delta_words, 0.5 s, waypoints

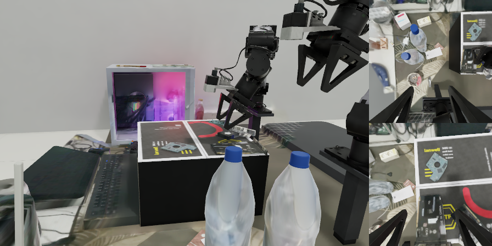R 118 200 708, -53 85 -3, -8 -1 100, 91. L 253 59 491, -41 91 -6, -16 -1 99, 69. Camera 507, 0 29 96, 100 -1 0

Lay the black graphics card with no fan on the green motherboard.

R left 19 down 68 near 1 tipaway 0 open 1 L right 0 open 1
